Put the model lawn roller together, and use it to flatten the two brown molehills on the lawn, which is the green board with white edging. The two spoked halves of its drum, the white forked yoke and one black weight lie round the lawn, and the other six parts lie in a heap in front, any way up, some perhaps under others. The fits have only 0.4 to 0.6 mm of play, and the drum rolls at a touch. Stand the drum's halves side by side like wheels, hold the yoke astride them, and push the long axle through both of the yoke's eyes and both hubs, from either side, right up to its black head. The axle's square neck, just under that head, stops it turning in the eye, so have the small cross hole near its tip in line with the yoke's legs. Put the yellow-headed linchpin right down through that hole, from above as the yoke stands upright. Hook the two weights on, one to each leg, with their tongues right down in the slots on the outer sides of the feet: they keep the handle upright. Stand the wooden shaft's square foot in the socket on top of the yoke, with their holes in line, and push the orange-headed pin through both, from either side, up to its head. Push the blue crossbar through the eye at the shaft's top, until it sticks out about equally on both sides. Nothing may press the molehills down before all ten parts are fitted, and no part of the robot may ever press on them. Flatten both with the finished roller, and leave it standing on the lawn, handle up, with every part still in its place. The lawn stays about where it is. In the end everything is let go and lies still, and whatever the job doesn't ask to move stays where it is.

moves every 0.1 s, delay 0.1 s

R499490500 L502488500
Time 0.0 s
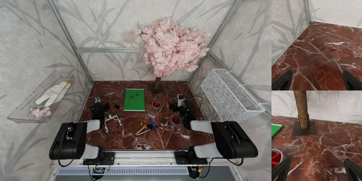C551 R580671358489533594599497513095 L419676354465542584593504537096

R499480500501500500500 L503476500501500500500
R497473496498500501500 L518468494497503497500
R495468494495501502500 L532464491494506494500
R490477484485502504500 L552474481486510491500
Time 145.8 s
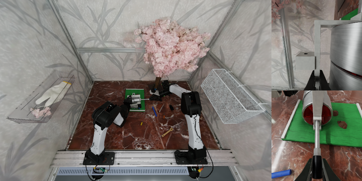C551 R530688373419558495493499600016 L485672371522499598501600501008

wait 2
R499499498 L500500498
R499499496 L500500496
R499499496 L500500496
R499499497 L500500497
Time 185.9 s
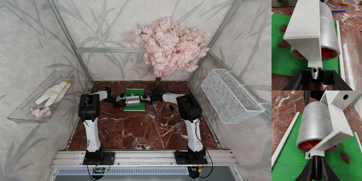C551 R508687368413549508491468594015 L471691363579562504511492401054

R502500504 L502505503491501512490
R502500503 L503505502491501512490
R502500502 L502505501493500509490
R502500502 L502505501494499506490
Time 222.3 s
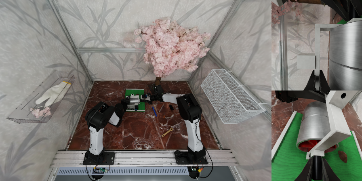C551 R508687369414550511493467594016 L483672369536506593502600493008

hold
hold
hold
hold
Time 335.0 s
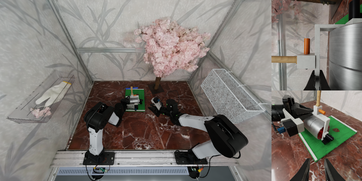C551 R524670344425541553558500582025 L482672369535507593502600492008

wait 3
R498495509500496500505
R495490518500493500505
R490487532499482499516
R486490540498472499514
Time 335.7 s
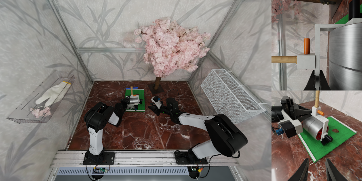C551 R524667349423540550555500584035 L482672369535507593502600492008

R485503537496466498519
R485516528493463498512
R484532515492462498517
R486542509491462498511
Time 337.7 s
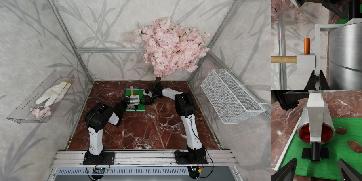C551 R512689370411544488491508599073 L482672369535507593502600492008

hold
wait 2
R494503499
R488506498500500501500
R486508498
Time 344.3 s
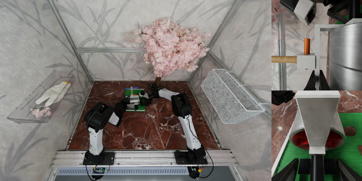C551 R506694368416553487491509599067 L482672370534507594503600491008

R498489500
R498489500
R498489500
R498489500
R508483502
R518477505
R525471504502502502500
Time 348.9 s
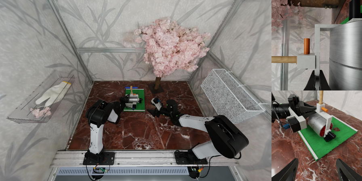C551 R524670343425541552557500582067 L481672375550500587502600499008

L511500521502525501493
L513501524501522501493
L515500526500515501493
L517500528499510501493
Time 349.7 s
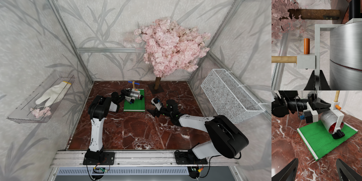C551 R524670343425541552557500582067 L487672392569498572501600501008

L513500532
L513500531
L511500525
L509500520
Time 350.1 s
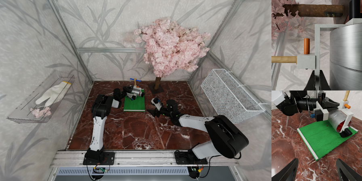C551 R524670343425541552557500582067 L490672401570498572501600502008

L506500513
L504500508
L503500506
L503500505
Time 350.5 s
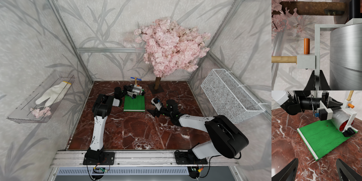C551 R524670343425541552557500582067 L491672403570499572501600501008

L503500505
L503500505
L503500505
L502500503
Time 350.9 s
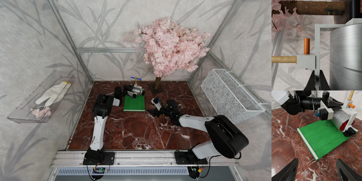C551 R524670343425541552557500582067 L491672404570499572501600500008

L502500501
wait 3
L499501496
L498501493
L496501491
L493502489
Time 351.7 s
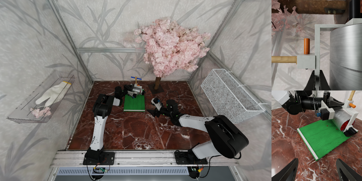C551 R524670343425541552557500582068 L491672404569499572501600501008

L494501490
L494501492
L495501494
L495501494
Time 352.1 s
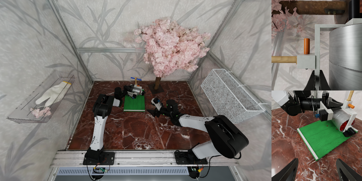C551 R524670343425541552557500582068 L491672403569498572501600502008

L495501494
L495501494
L496501495
L498501497497500501493
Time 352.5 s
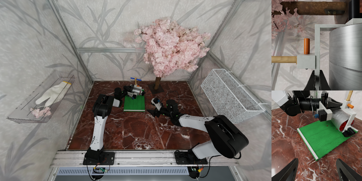C551 R524671343425541552557500582068 L491672402569497572501600502008

L499501498
hold
hold
hold
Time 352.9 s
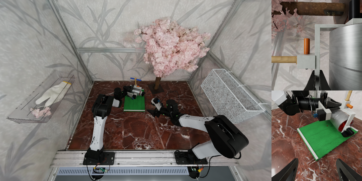C551 R524671343425541552557500582068 L490672401569499572501600500008

hold
hold
hold
L500500501
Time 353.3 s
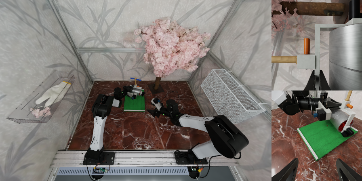C551 R524671343425541552557500582068 L490672401569499572501600500008

L500500503500499500493
L500500503
L500500503
L500500503500499500514
L500500503
L500500503
L499505502498499500489
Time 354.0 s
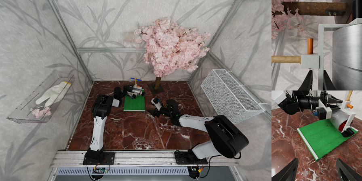C551 R524671343425541552557500582068 L491670402569498572501600501021

L499506502498499500489
L499504502499499500493
hold
hold
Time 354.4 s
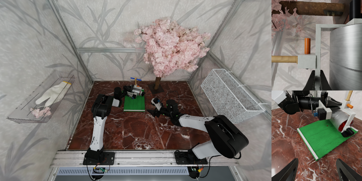C551 R524671343425541552557500582068 L491672402569501572501600498009

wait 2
L500499501
L500499501501499500508
L500499501501499500508
L499500500501500500508
L499503500
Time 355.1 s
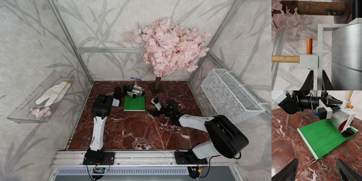C551 R524671343425541552557500582068 L491671402569499572501600500018

L499503500
L500504500
L500504500
L500504499
L500504500
L500504500
L496503495
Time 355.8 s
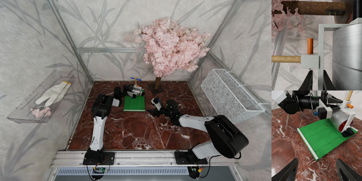C551 R524671343425541552557500582068 L491671402569499572501600501020

L493503490
L486503483
L480503477
L473502473492500498500
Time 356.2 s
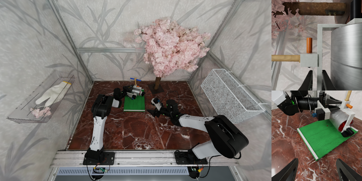C551 R524671343425541552557500582068 L487673398568498573502600501020

L471496470488500495500
L474493472474500486516
L478495474460499479516
L479501474447498472522
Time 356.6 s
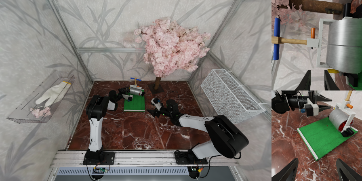C551 R524671343425541552557500582068 L479669392566501575512599488035

L478510471438497469514
L474520466432497467521
L472528462427497466514
L473532458426498466520
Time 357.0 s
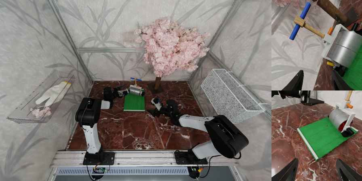C551 R524671343425541552557500582068 L468664387565520573544569442064

L476531455426498465513
L482526456436499470513
L486518457447500474506
L495513463463502482500
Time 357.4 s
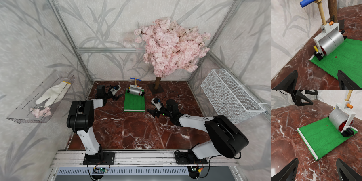C551 R524671343425541552557500582068 L460669381568536563559523423080

L502509470475503488500
L506505476484504492500
L506501481489504495500
L505499483492504496500
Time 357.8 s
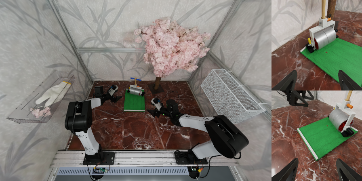C551 R524671343425541552557500582068 L460671377571540558561506421080

L505498485494504496500
L504498487495503497500
L502501490495502498500
L501504493496501499500
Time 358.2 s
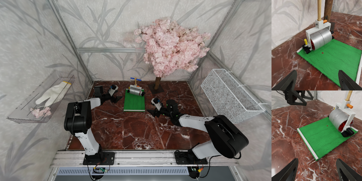C551 R524671343425541552557500582068 L461669374574540554558501419080

L499505495497500500500
L499504498
L499503499
L500502499
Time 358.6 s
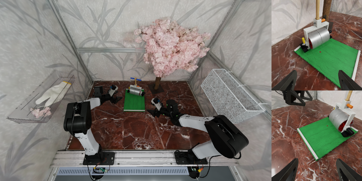C551 R524671343425541552557500582068 L461670373574541553558499419080

L500502500
hold
hold
hold
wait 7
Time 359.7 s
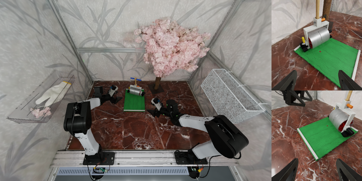C551 R524671343425541552557500582068 L461670374574541553559499419080

hold
hold
hold
hold
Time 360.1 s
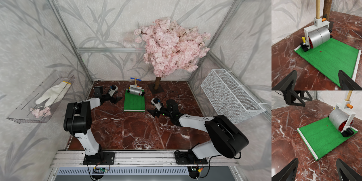C551 R524671343425541552557500582068 L461670374574541553559499419080

done
